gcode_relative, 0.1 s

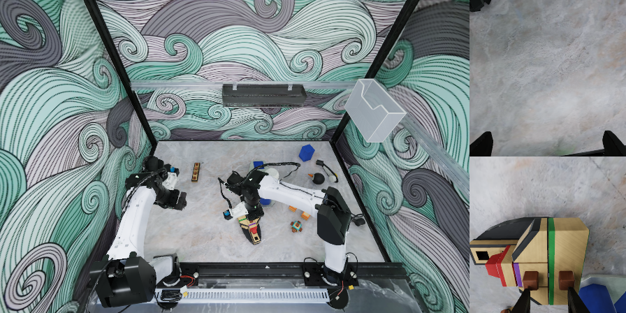R 205 -6 96, -1 -4 -100, 95 30 -2, 31. L 228 314 169, 25 -5 -97, -17 -98 0, 98. Camera -138 68 869, 66 -1 -75, 0 -100 0

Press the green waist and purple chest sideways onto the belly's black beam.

T1 G91 G1 X0.5 Y0.3 Z3.7 A0.2 B0.0 C0.0 S29.8
T2 G91 G1 X0.0 Y0.0 Z0.0 A0.0 B0.0 C0.0 S98.2
